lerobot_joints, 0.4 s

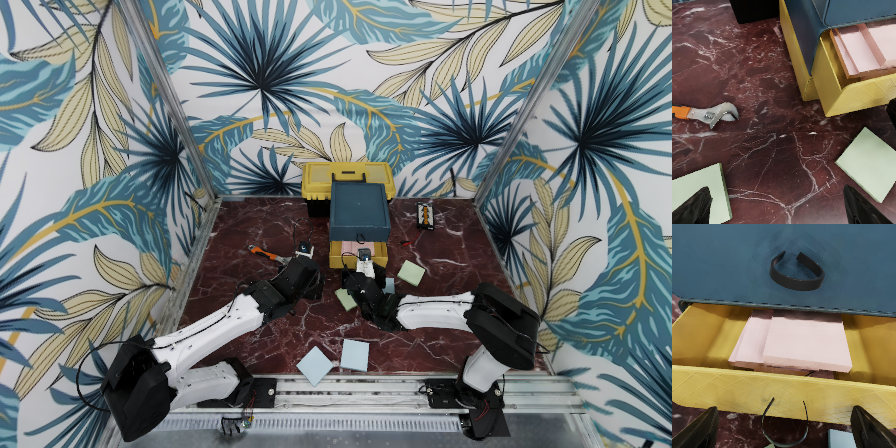R joints 57 96 45 18 48 24, 323 -30 123, 92 8 -38, 9 -100 2, 84. L joints -43 65 44 -25 -22 -21, 276 133 150, 71 -17 -68, -24 -97 -1, 82. Camera -131 63 877, 64 -2 -77, 0 -100 2
{"right_j1.pos": 57.5, "right_j2.pos": 95.8, "right_j3.pos": 45.5, "right_j4.pos": 18.0, "right_j5.pos": 48.3, "right_j6.pos": 23.7, "right_grip.pos": 89, "left_j1.pos": -42.9, "left_j2.pos": 65.0, "left_j3.pos": 43.6, "left_j4.pos": -25.3, "left_j5.pos": -21.7, "left_j6.pos": -21.1, "left_grip.pos": 88}

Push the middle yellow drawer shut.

{"right_j1.pos": 49.8, "right_j2.pos": 106.0, "right_j3.pos": 56.7, "right_j4.pos": 19.6, "right_j5.pos": 47.6, "right_j6.pos": 21.8, "right_grip.pos": 88, "left_j1.pos": -42.9, "left_j2.pos": 65.0, "left_j3.pos": 43.6, "left_j4.pos": -25.3, "left_j5.pos": -21.7, "left_j6.pos": -21.1, "left_grip.pos": 87}
